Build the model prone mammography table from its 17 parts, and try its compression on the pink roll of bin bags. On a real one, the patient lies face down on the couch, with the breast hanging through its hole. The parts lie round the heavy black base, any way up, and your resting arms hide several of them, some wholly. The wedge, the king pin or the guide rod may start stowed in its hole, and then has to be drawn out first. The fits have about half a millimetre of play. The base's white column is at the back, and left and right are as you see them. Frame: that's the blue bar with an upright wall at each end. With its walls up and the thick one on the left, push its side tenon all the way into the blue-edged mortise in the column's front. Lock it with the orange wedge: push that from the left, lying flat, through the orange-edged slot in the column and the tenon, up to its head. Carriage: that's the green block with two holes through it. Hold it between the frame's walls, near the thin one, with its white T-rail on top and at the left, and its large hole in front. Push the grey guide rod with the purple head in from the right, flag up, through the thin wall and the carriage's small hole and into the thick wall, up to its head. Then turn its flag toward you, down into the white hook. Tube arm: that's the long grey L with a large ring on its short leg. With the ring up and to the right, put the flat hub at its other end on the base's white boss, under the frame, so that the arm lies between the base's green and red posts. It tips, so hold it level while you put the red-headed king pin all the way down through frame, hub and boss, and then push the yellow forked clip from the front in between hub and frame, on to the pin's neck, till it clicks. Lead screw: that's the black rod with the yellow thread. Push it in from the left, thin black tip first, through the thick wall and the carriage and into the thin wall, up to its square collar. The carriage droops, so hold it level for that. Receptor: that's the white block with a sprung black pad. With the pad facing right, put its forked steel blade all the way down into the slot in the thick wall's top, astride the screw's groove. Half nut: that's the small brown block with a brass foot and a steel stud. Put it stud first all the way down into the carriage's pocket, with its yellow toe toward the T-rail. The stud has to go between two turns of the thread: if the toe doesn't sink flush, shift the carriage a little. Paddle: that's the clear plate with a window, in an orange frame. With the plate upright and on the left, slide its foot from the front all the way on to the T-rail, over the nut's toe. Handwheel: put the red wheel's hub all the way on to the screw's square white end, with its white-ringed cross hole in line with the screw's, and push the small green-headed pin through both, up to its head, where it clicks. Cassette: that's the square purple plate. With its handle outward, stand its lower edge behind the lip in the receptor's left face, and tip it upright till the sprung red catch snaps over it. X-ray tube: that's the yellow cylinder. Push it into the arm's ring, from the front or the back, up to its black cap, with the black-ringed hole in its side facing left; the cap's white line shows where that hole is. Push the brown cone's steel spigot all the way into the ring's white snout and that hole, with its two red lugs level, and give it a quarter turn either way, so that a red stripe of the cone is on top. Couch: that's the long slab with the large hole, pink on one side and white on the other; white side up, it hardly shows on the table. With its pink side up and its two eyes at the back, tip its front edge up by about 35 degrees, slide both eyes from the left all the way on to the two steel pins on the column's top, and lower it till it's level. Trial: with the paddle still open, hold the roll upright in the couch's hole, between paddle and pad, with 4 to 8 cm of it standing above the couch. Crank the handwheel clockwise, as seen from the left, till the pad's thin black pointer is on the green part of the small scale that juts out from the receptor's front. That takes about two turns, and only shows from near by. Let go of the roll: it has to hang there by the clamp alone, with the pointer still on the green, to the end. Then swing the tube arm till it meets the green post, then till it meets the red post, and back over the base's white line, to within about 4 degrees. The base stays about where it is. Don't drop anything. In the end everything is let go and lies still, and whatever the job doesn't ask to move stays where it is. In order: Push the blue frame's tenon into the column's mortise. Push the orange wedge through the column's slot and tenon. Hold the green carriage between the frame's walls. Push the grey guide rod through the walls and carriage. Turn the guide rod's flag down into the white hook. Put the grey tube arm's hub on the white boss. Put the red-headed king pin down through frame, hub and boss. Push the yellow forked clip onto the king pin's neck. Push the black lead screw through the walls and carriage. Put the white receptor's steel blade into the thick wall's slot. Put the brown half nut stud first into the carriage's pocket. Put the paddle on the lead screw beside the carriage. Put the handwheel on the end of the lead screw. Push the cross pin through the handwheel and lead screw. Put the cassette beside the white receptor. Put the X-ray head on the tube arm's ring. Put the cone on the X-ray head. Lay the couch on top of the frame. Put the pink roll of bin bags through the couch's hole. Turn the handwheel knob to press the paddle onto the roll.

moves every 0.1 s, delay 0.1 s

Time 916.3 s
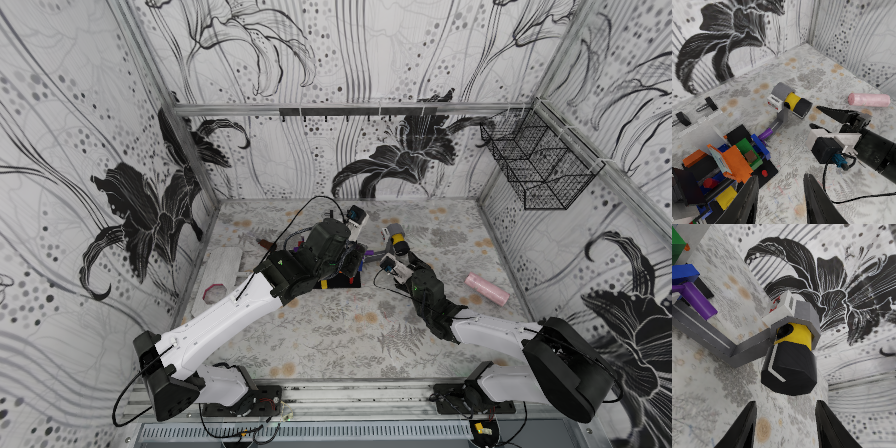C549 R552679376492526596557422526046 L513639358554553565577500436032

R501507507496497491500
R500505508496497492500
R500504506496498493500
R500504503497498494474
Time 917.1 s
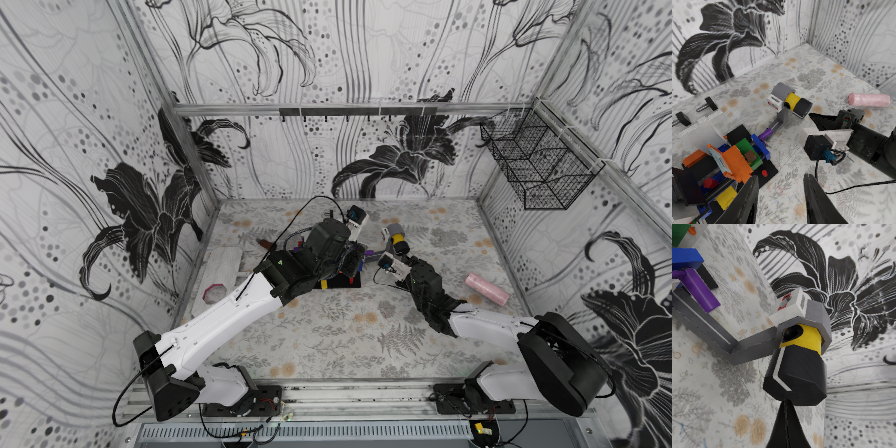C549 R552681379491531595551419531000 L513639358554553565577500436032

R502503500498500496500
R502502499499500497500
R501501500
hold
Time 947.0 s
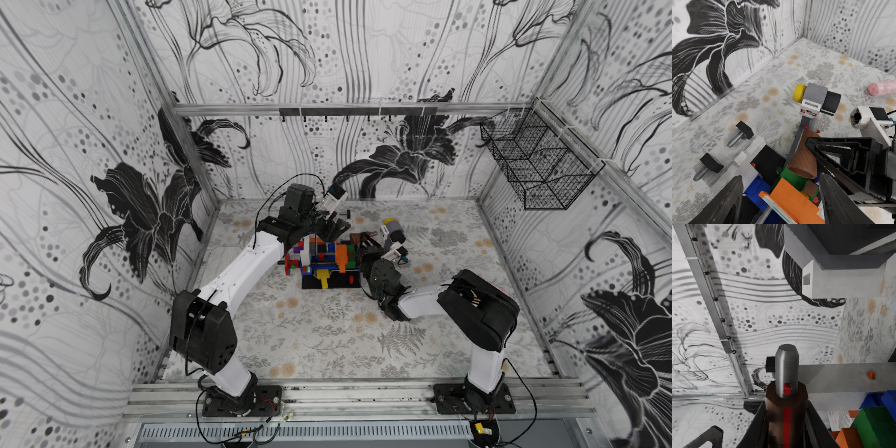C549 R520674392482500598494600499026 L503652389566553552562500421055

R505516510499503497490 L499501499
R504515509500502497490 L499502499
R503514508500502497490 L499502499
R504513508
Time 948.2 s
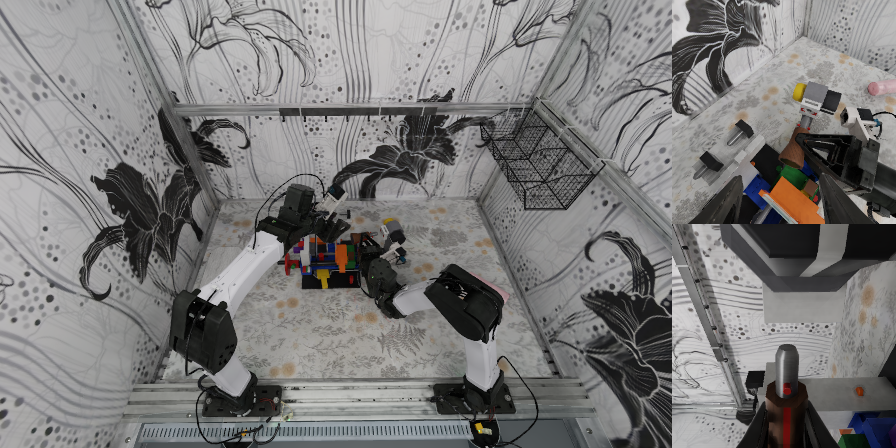C549 R521679396485500599496600499026 L503652389566554552562500421055

R502507503
R501504502
hold
hold
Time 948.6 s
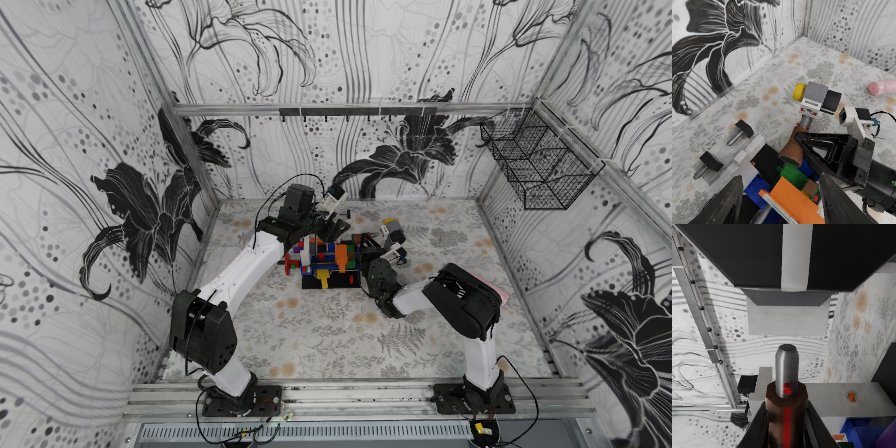C549 R522681397486502599498600498026 L503652389566554552562500421055

hold
R502500501
R505500501501500501490
R505500501
R504501500
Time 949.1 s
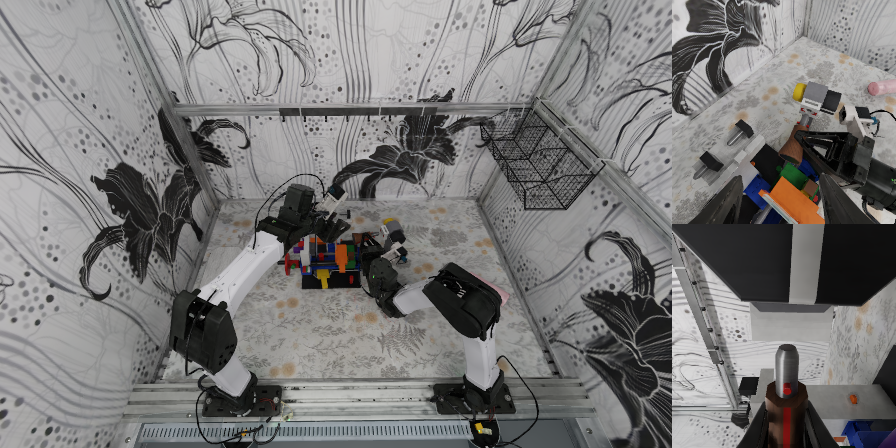C549 R523680398486501599497600499026 L503652389566554552562500421055

R501503498
R501504498
R501505498
R501505498
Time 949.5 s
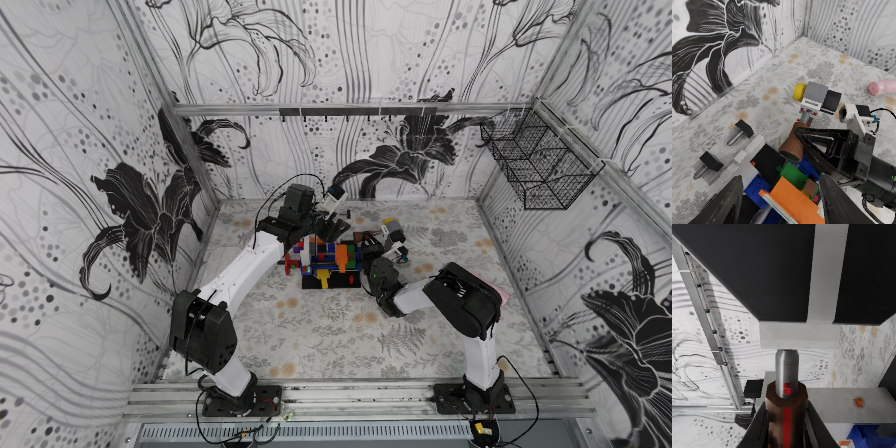C549 R523680398487499599497600500026 L503652389566554552562500421055

R501505498
R501505498
R501504499
R500502499
hold
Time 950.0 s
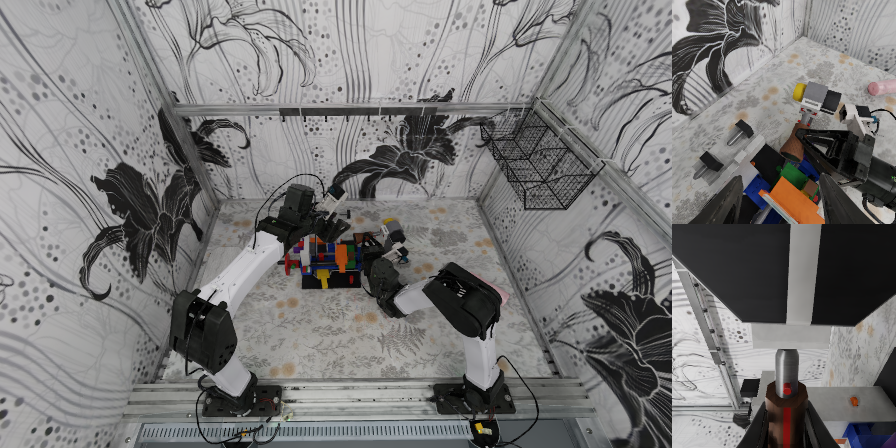C549 R524681397486500599497600499026 L503652389566554552562500421055

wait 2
R501500500
R502500500
R503500500
R504499501
R505498502
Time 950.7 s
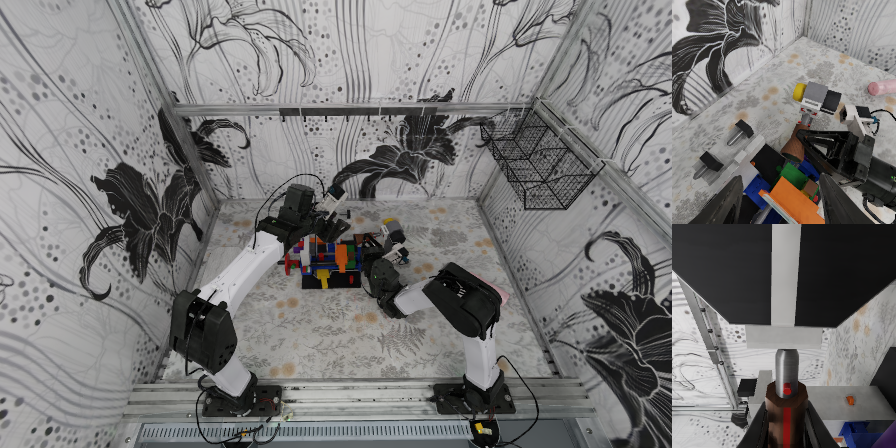C549 R524682397486501599498600499026 L503652389566554552562500421055

R505497502
R506496502
R507495502
R506494502
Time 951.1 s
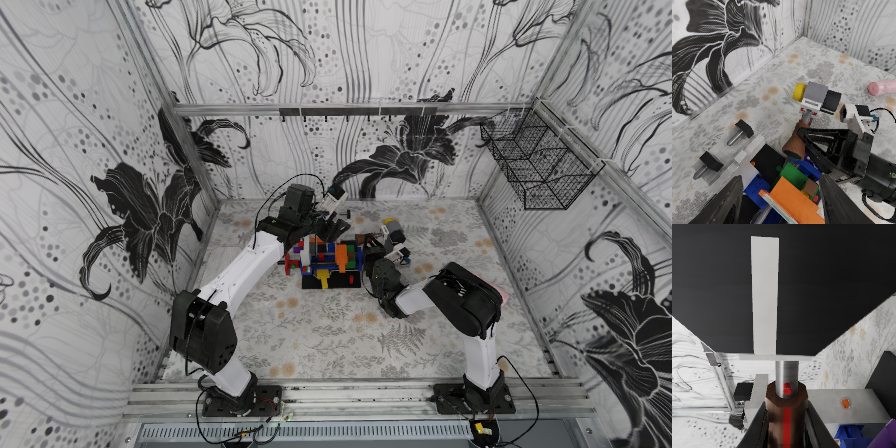C549 R525683398486502599499600498026 L503652389566554552562500421055

R506493502
R506492502
R506492502
R506491502502501502490
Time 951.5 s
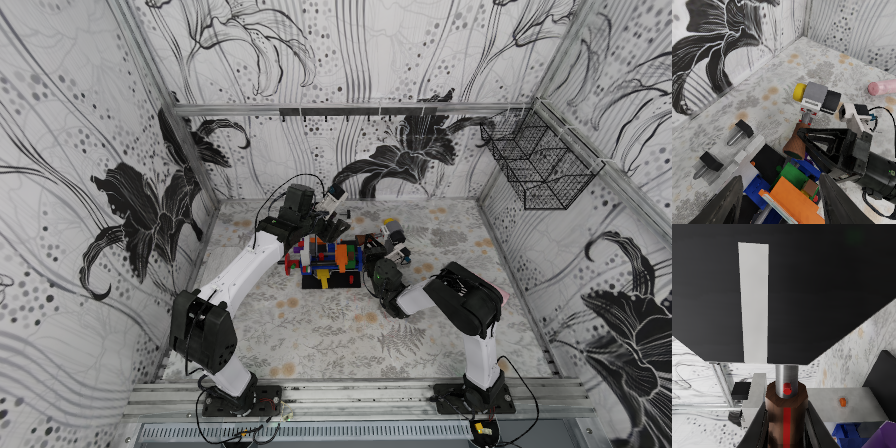C549 R525683398484502599499600498026 L503652389566554552562500421055

R506491502502501502490
R505491502502502502490
R505491502502502502490
R505491502502502502490
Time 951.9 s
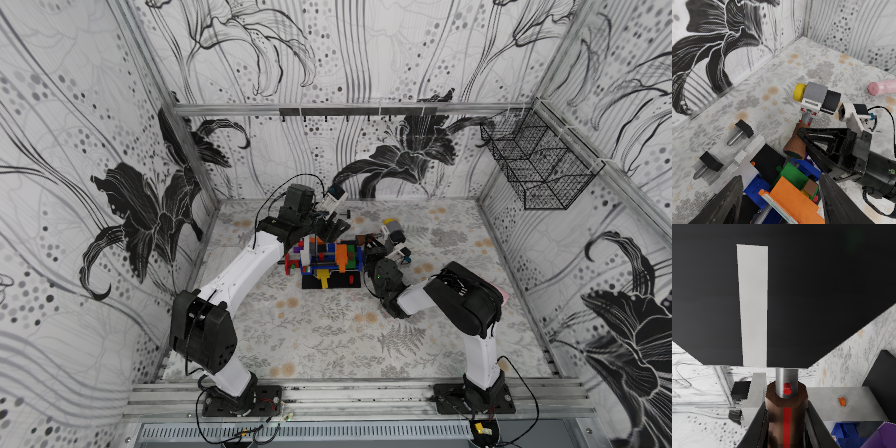C549 R525683398483502599499600498026 L503652389566554552562500421055

R505491502502502502490
R505492502502502502490
R504493502502502502490
R504495501
R498499499
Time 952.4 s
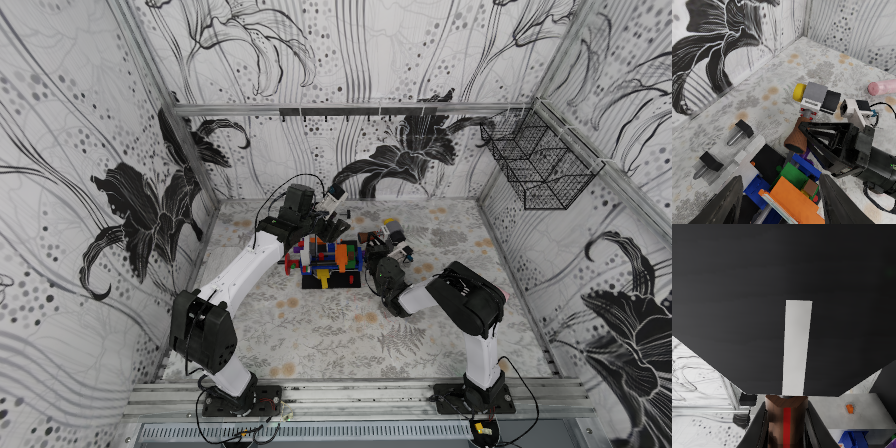C549 R528681399486500599497600499026 L503652389566554552562500421055

R493500497
R492500497
R492500497
R494500498
R495500499
R495500499
R496500499
R496500499
R496501499
R497501499
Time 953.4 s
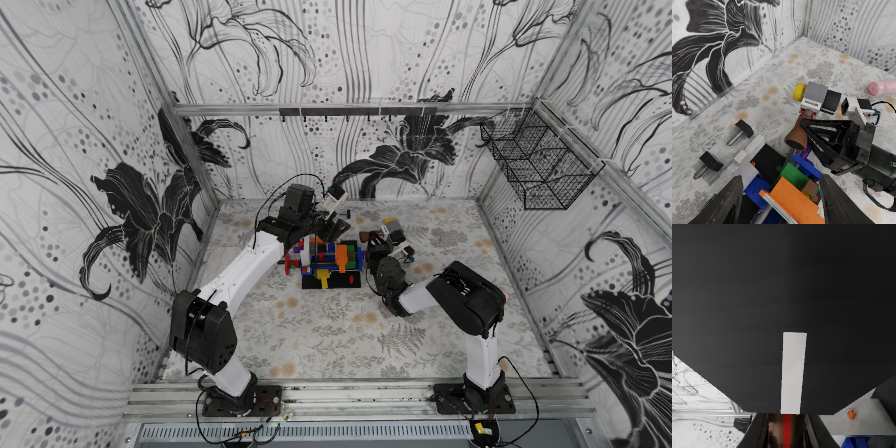C549 R529681399487500599497600500026 L503652389566554552562500421055

R497501499
hold
hold
hold
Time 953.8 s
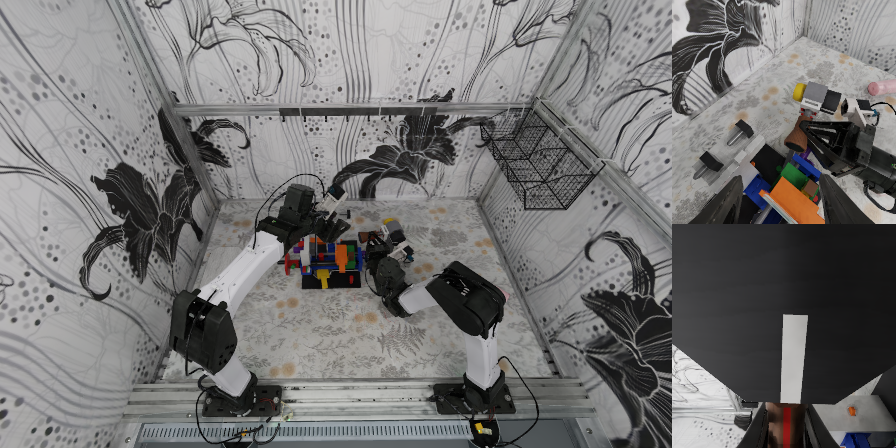C549 R528681398486500599497600500026 L503652389566554552562500421055

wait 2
R504501502498500499490
R509500503498499498490
R511501503498499498490
R511501502
R513501503
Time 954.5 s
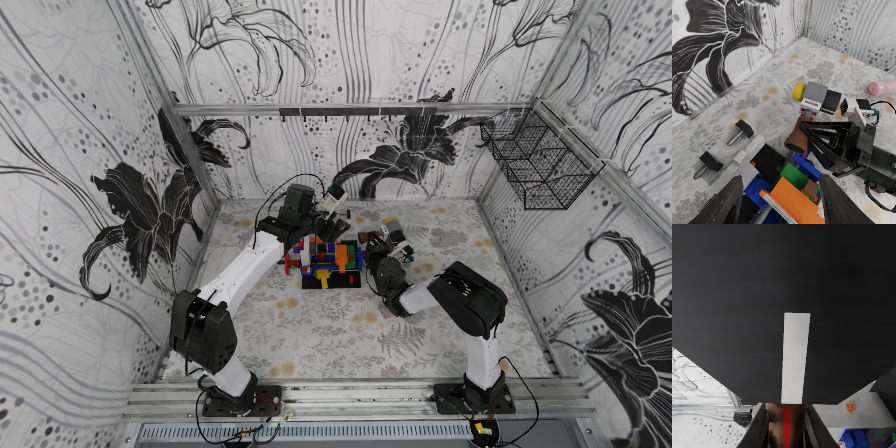C549 R527681398484500599497600499026 L503652389566554552562500421055

R514501504
R516501505499503499490
R518501506499504499490
R520501506499505499490
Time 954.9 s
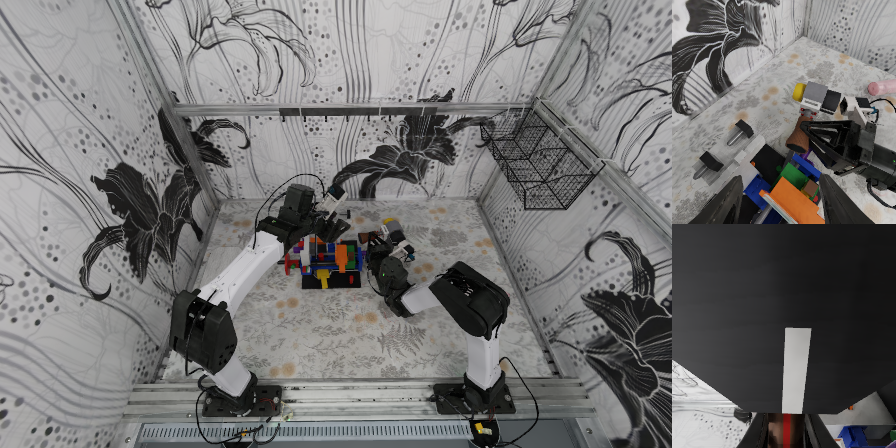C549 R528681398481501598497600499026 L503652389566554552562500421055

R521501507499506499490
R519501506499505499490
R517501505499505499490
R516501505499504499490
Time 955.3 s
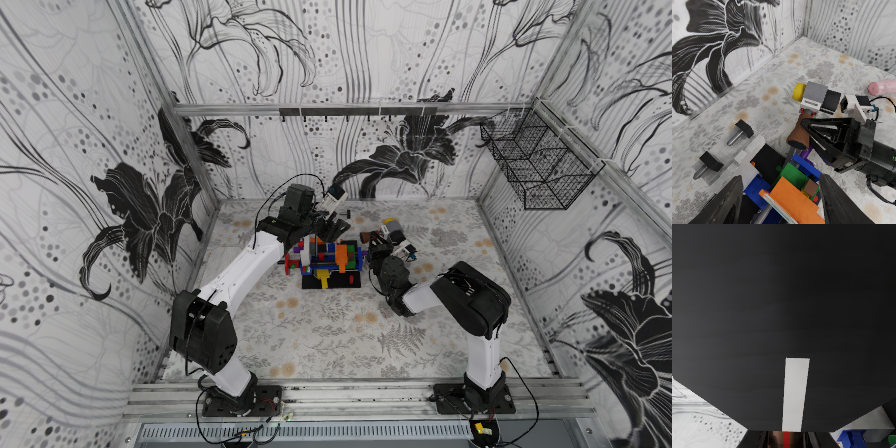C549 R529681399482501598498600499026 L503652389566554552562500421055

R515501505499504499490
R515501505499504499490
R515501505499505499490
R514501505499505499490
R513501504499505499490
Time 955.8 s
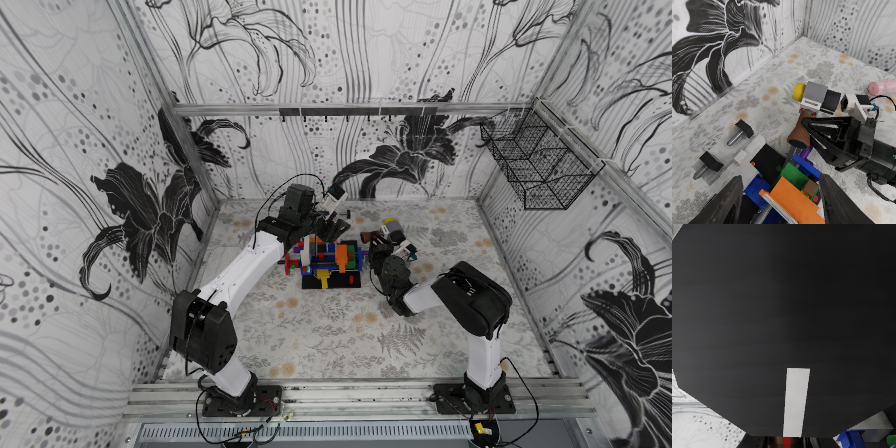C549 R531681399483501599498600498026 L503652389566554552562500421055

R505500501
hold
hold
hold
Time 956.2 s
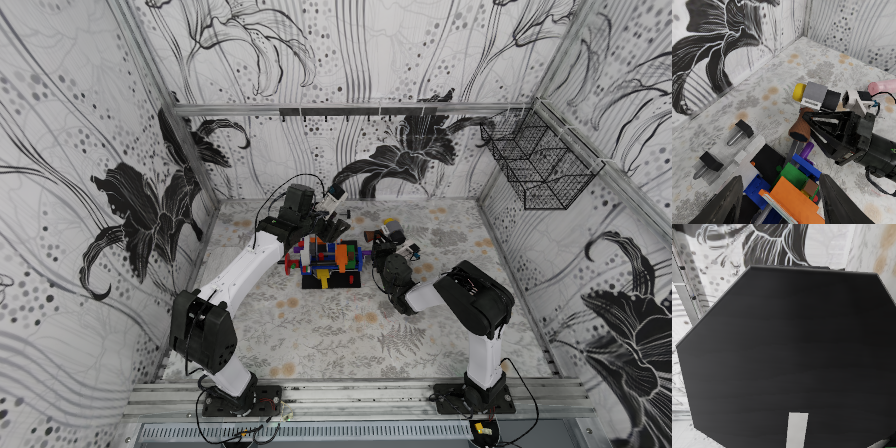C549 R533681400485502599498600497026 L503652389566554552562500421055

R502500500492501499490
R502500501484501497490
R502501502479501495490
R501502503476501494490
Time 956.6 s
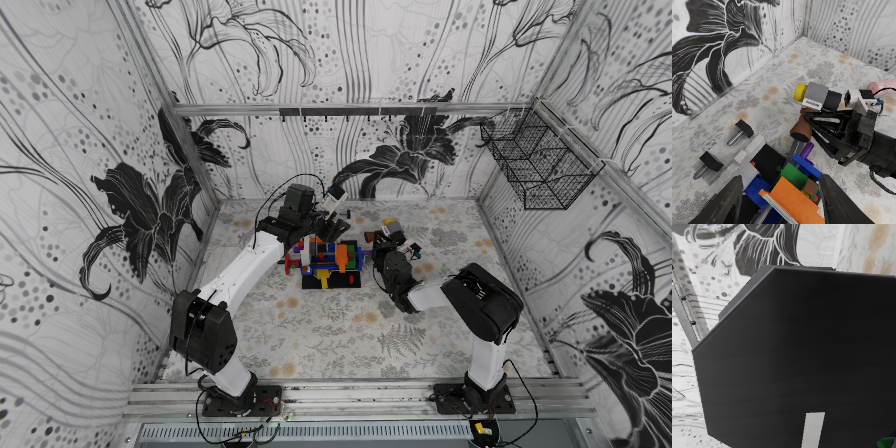C549 R533681399485511598501599489026 L503652389566554552562500421055

R502503504475501493490
R502504502474501493490
R503504501474500493490
R503504501474500493490
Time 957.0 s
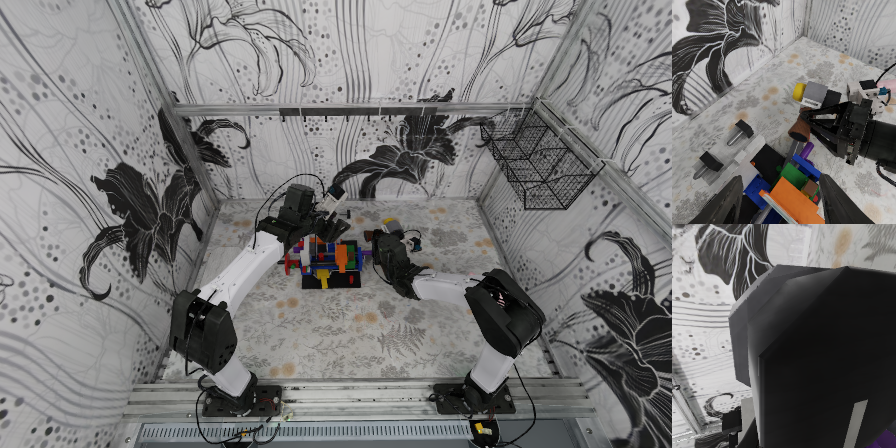C549 R533681400487532594507595468026 L503652389566554552562500421055

R503504500474500493490
R503504500474500493490
R503504500474500493490
R505506502474501492490
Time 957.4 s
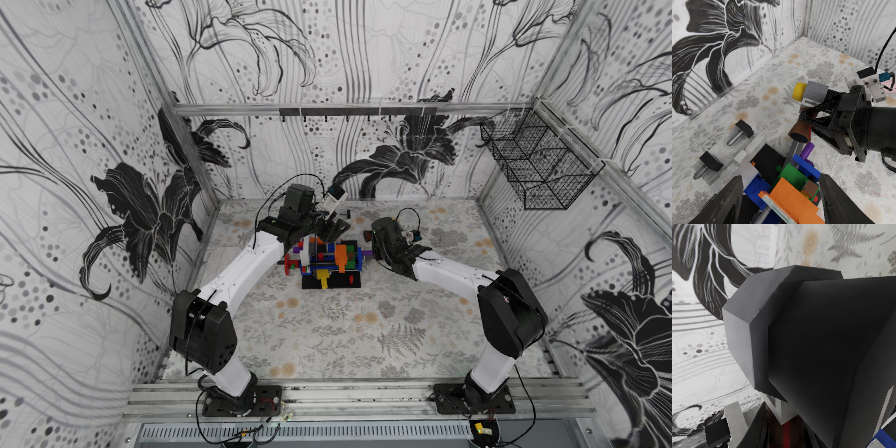C549 R532680399489556582514583446026 L503652389566554552562500421055

R505506502482502495490
R505506502490502497490
R504506502496502498490
R503505503497502498490
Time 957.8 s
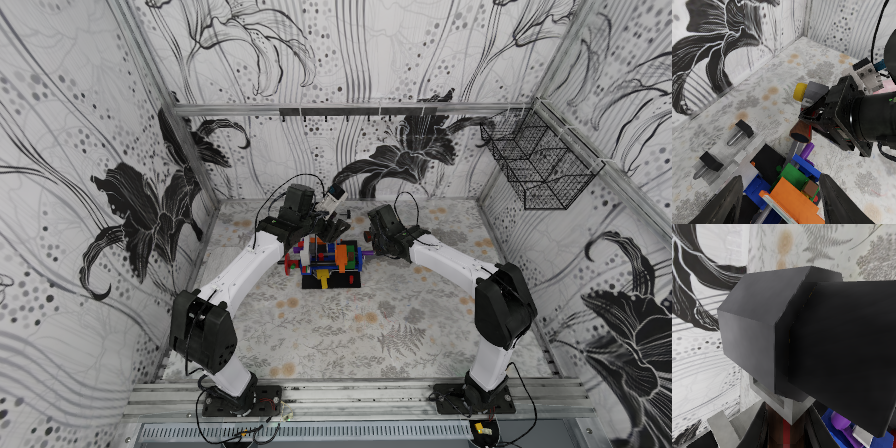C549 R533681399492572569518569430026 L503652389566554552562500421055

R503504504498502499490
R503504504498502499490
R503504504
R503504503
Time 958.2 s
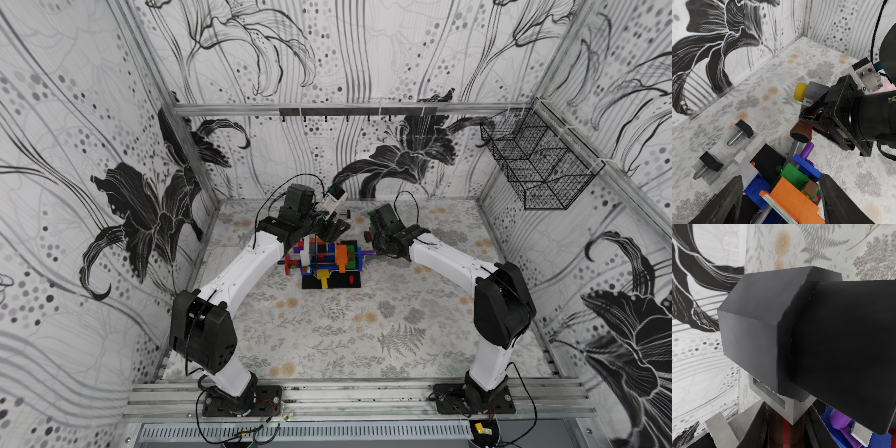C549 R533681399492573568518568429026 L503652389566554552562500421055

R502503502
R502502502
R502502502
R502502502
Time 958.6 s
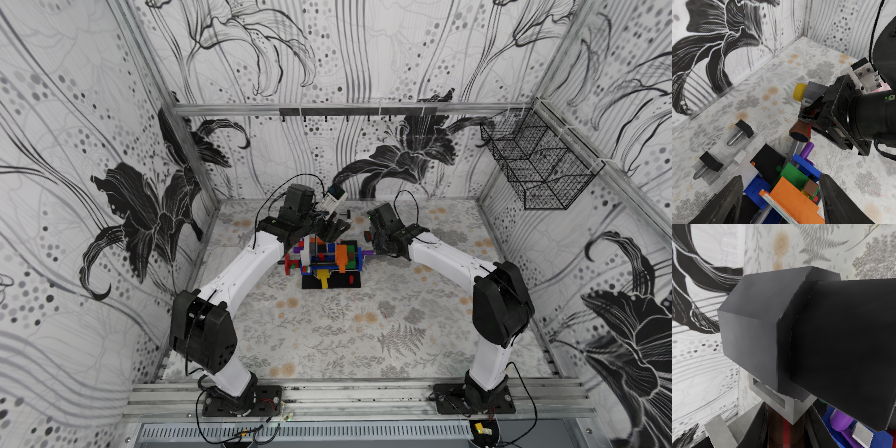C549 R533681399492573568518568429026 L503652389566554552562500421055

R502502501
R502501501
R501501501
R501501501
R501501501
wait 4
R499500500499499500490
R499500500499499500516
R499500500499499500516
R499500500500499500514
R492502495499497500500
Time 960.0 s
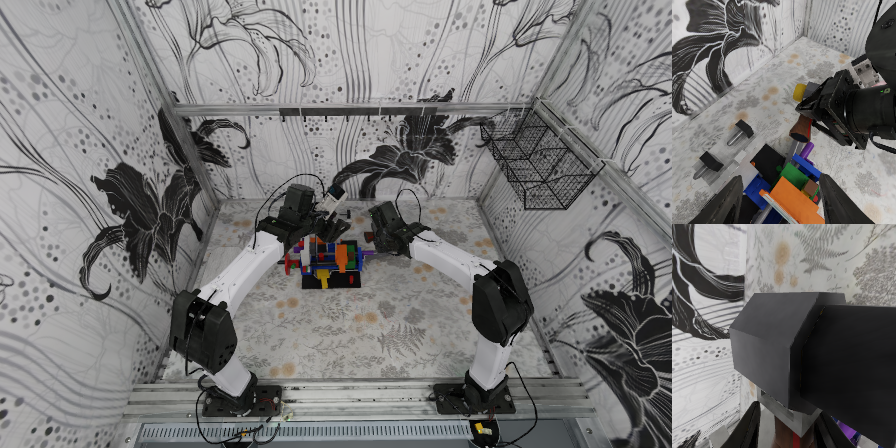C549 R535681401495573568516568429040 L503652389566554552562500421055

R493502495499497500500
R493502495499497500500
R492502494506497503500
R492501495513497505500
R494500495519498507500
R493489497524498509500
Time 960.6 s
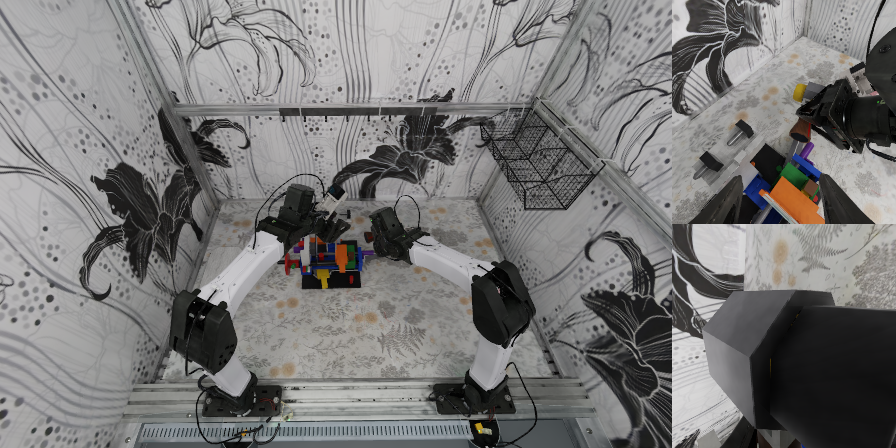C549 R535685400494569572516572432041 L503652389566554552562500421055

R493486498526498510500
R493486499526498510500
R493487499526499510500
R493487498526498510500
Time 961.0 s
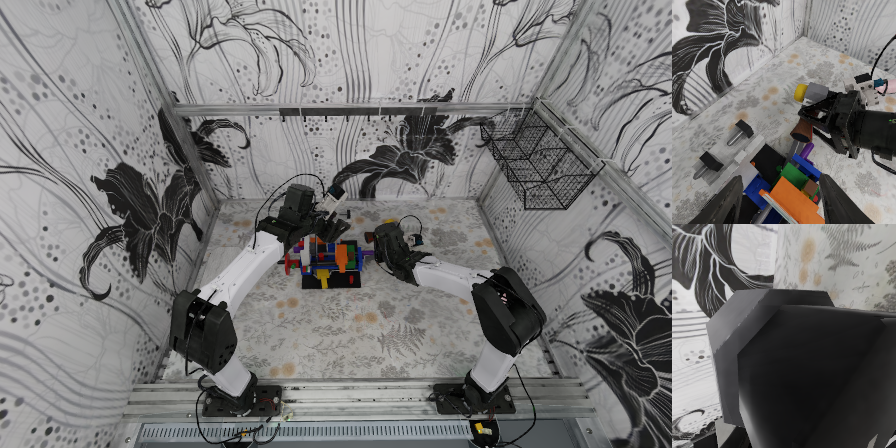C549 R535685401490549586511587452041 L503652389566554552562500421055

R493487497527498510500
R493488497527498510500
R492489498527498510500
R492489498527498510500
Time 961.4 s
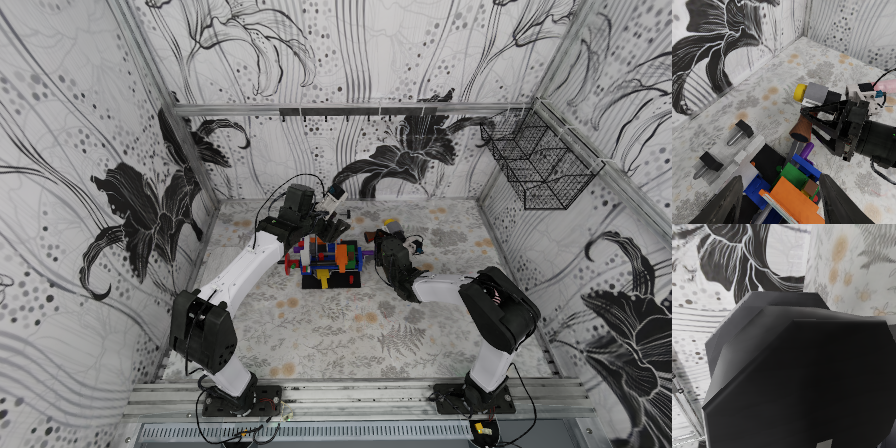C549 R535684401488526596503597474041 L503652389566554552562500421055

R493490496520497507500
R493490495513497505500
R494492494507496502460
R492494494504496501460
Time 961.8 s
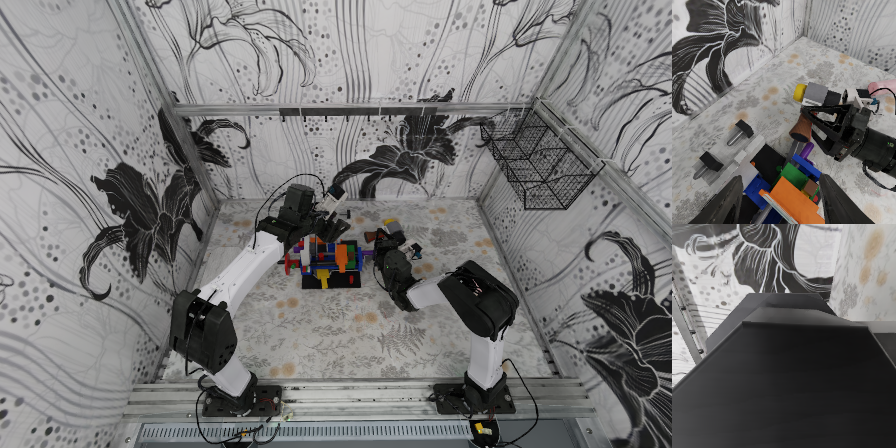C549 R535682402489507599498600492036 L503652389566554552562500421055

R492498494502495501469
R492498494502495501469
R492498494501495501469
R492498495501496501490
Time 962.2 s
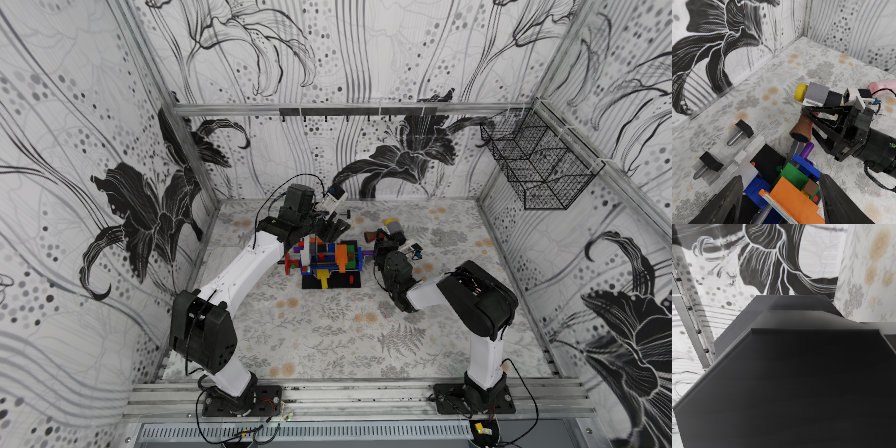C549 R535682401489505599497600494032 L503652389566554552562500421055

R493499496500496500490
R493499497500496500490
R493500498500496500490
R493500498500497500490
